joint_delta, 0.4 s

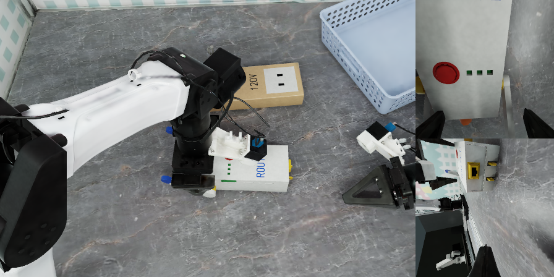R joints -4 116 54 -60 -65 -36, 237 -169 57, -16 92 -36, 9 -35 -93, 0. L joints -37 114 85 -65 0 56, 284 95 68, -6 3 -100, -100 1 6, 91. Camera -1 5 713, 47 11 -88, 6 -99 -9

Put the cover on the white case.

L507483536462518502501
